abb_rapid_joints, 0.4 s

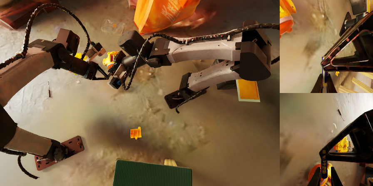R joints 48 67 37 -12 -15 -77, 194 -32 133, 30 71 -64, 63 36 69, 19. L joints -38 99 72 -53 48 8, 184 1 130, -39 -64 -66, -61 -36 71, 8. Camera -122 -20 701, 30 -13 -94, -42 -91 -1
T_ROB_R: MoveAbsJ [48.2,66.8,37.2,-11.9,-14.5,-76.7], vmax, fine, tool0;
T_ROB_R: g_MoveTo 18.6;
T_ROB_L: MoveAbsJ [-38.4,99.4,71.5,-53.2,48.2,7.7], vmax, fine, tool0;
T_ROB_L: g_MoveTo 8.5;

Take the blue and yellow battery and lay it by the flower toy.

T_ROB_R: MoveAbsJ [48.1,66.8,37.1,-11.5,-14.6,-77.0], vmax, fine, tool0;
T_ROB_R: g_MoveTo 71.6;
T_ROB_L: MoveAbsJ [-38.5,99.3,71.5,-53.2,48.1,7.7], vmax, fine, tool0;
T_ROB_L: g_MoveTo 0.0;
